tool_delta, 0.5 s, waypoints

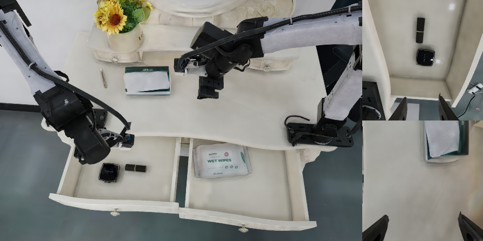R 50 634 477, -38 90 22, 3 -22 97, 91. L -247 681 272, 0 100 1, 0 1 -100, 39. Camera 908, -1 88 48, 100 1 0

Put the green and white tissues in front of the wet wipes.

R559543548523512504501 L500500500500500500501
